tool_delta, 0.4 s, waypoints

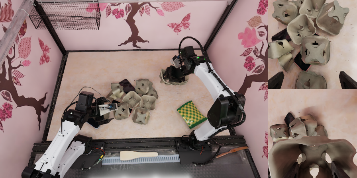R 199 730 482, -50 85 18, 86 51 0, 53. L -134 785 304, 57 73 38, 23 30 -93, 92. Camera 917, 0 87 49, 100 0 0

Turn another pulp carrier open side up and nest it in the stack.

R514561488472499493513 L494509499496494503501
